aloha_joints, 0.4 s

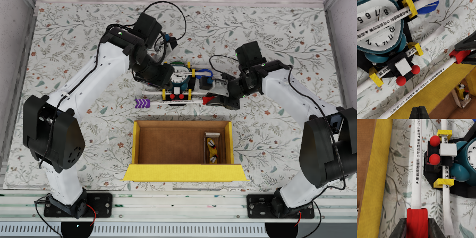R joints 17 104 69 -42 -40 -69, 317 -92 81, -1 65 -76, 100 3 1, 26. L joints -28 115 99 -62 27 -4, 342 36 135, -4 -49 -87, -45 -77 45, 0. Camera -6 11 867, 31 -1 -95, 1 -100 1
[-0.487, 2.006, 1.728, -1.085, 0.477, -0.066, 0.00, 0.302, 1.822, 1.211, -0.732, -0.691, -1.210, 0.28]

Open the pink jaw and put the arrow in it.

[-0.478, 2.062, 1.735, -1.019, 0.502, -0.129, 0.00, 0.302, 1.825, 1.204, -0.726, -0.699, -1.207, 0.20]
